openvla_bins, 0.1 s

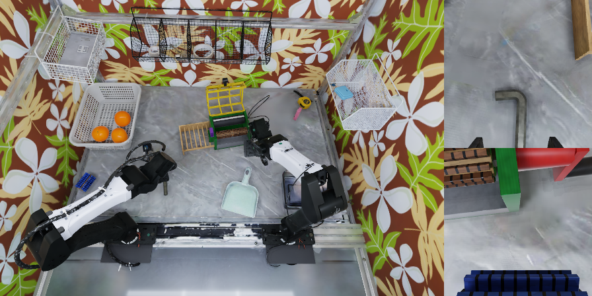R 143 3 1030, -5 3 100, 100 -6 5, 69. L -253 83 929, -13 -14 98, 98 -16 11, 45. Camera 981, 2 -49 -87

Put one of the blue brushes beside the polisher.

122 130 128 128 126 125 174 128 128 128 128 128 128 127
